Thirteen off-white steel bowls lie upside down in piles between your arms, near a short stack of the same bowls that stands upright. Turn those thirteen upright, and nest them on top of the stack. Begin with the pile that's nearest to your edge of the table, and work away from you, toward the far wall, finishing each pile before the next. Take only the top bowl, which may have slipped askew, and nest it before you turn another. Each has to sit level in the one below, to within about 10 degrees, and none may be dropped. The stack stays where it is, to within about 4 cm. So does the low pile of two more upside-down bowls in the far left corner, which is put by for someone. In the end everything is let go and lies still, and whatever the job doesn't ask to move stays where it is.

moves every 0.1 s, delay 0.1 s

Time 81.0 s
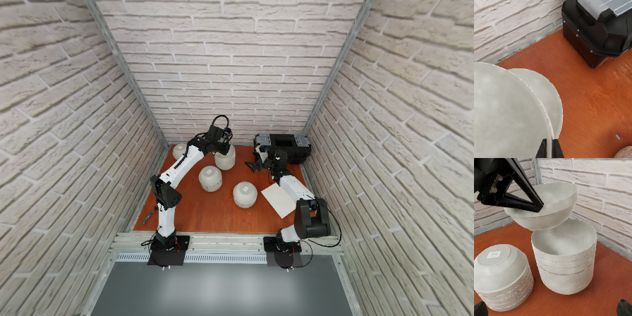C551 R521661381418523553557516581094 L490653402540566563584501446003

R530574491438510498500 L522541527499502501498
R530571479435510499500 L513544514497502502498
R528560465435510501500 L505543501495502503498
R526551457434510502500 L502543498494502504498
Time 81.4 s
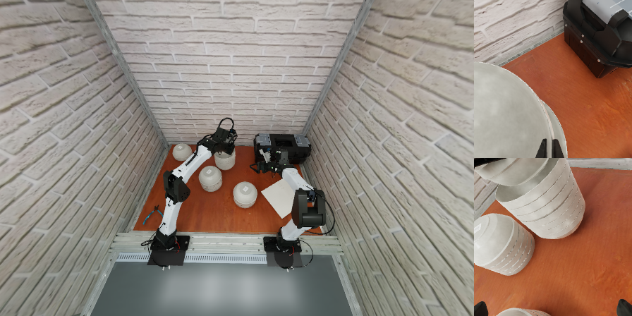C551 R531680380424551540565554554094 L495666409539568562583502445003

R522538447434510504500 L500544494491502504498
R519528443435510505500 L496548492488501505498
R513516443440510506500 L494550491487500506498
R509507446445509506500 L494555488485500507498
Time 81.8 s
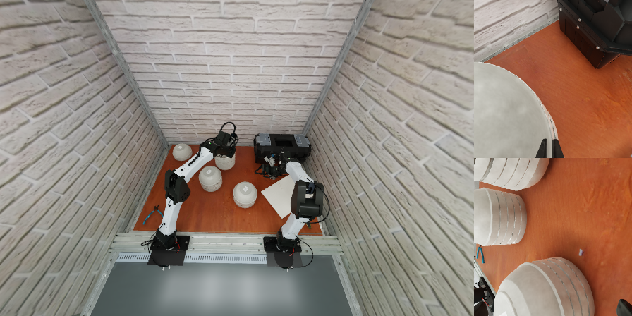C551 R539689367425565515566574508094 L496671407540571559582501443003

R503501455455508506500 L493552489486500507498
R500497463463507505500 L493549490487499507498
R495498471473505504500 L493548490487499506498
R493499478481503503500 L493548490487499506498
